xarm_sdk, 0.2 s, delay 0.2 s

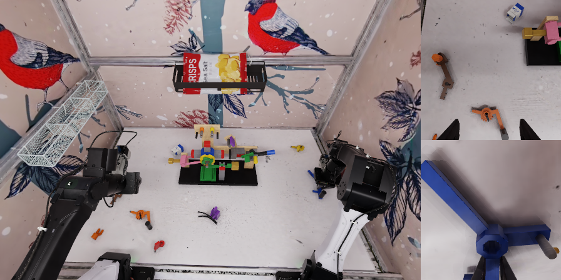R 362 -461 12, 2 0 -100, -24 -97 -1, 14. L 249 293 216, 60 -1 -80, 0 -100 1, 59. Camera -120 -6 802, 70 4 -72, 3 -100 -2
right.set_servo_cartesian([362.4, -461.3, 12.0, -179.5, -0.9, -13.7])
right.set_gripper_position(126)
left.set_servo_cartesian([249.4, 293.3, 215.6, 179.4, -37.1, 0.3])
left.set_gripper_position(547)

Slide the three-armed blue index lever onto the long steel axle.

right.set_servo_cartesian([360.6, -459.7, 20.6, -179.6, -0.5, -13.7])
right.set_gripper_position(0)
left.set_servo_cartesian([249.2, 293.4, 215.7, 179.4, -37.1, 0.3])
left.set_gripper_position(552)
